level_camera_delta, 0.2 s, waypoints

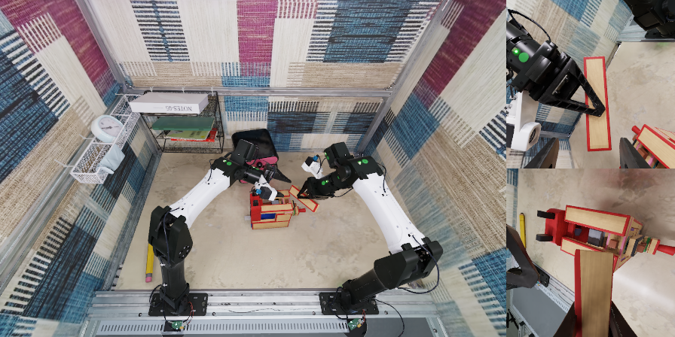R 181 654 401, -57 81 11, 80 53 27, 26. L 111 620 414, 93 30 -22, -37 80 -46, 53. Camera 911, 1 78 63, 100 -1 0

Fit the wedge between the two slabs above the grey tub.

R500490487498499503474 L502512499495501502501
